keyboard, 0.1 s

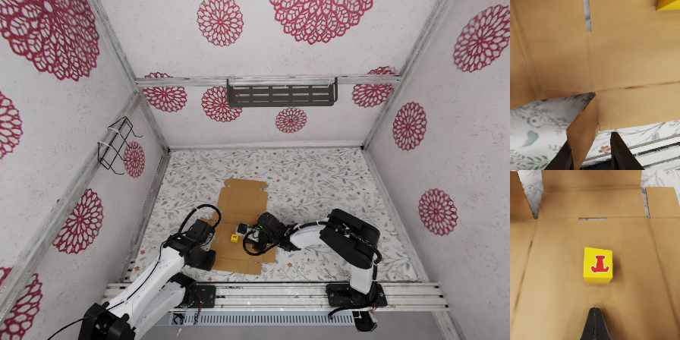R -57 876 328, -75 65 12, 15 0 99, 0. L -199 852 236, 14 99 8, 97 -11 -23, 32. Camera 891, -2 78 63, 100 2 0

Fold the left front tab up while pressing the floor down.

L> d4 r1 s1 j1
